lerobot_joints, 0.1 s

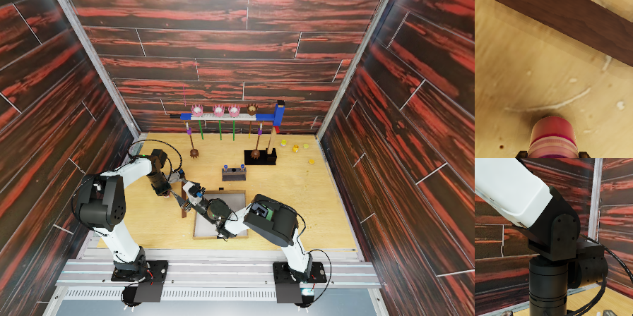R joints 64 117 52 83 8 -7, 250 162 231, 53 80 30, 82 -57 7, 55. L joints -4 105 69 -53 1 52, 329 282 41, 3 -2 -100, -82 -57 -2, 31. Camera -112 -47 859, 63 -2 -78, 0 -100 2
{"right_j1.pos": 64.0, "right_j2.pos": 117.2, "right_j3.pos": 52.4, "right_j4.pos": 83.1, "right_j5.pos": 7.5, "right_j6.pos": -6.7, "right_grip.pos": 60, "left_j1.pos": -3.6, "left_j2.pos": 104.7, "left_j3.pos": 69.2, "left_j4.pos": -52.5, "left_j5.pos": 0.9, "left_j6.pos": 51.7, "left_grip.pos": 34}

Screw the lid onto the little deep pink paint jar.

{"right_j1.pos": 64.0, "right_j2.pos": 117.4, "right_j3.pos": 52.4, "right_j4.pos": 82.8, "right_j5.pos": 7.3, "right_j6.pos": -6.8, "right_grip.pos": 62, "left_j1.pos": -4.1, "left_j2.pos": 105.2, "left_j3.pos": 67.9, "left_j4.pos": -51.8, "left_j5.pos": 0.1, "left_j6.pos": 51.1, "left_grip.pos": 0}
